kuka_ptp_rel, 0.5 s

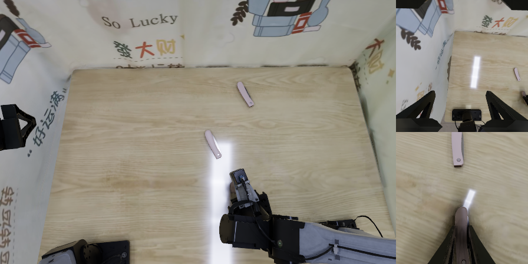R joints 78 78 28 -24 28 57, 125 -99 17, 51 15 -84, 28 -96 0, 24. L joints 13 78 99 -85 6 10, 275 352 307, 46 -1 -89, 1 -100 1, 92. Camera 108 17 705, 30 -3 -95, -9 -100 0

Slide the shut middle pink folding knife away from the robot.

R: PTP_REL {A1 -14.56, A2 -2.45, A3 12.54, A4 -10.93, A5 -8.58, A6 -19.53}
R: GRIP(7.6)
L: PTP_REL {A1 -15.08, A2 -2.09, A3 -9.93, A4 3.41, A5 -2.25, A6 -17.71}
L: GRIP(39.2)
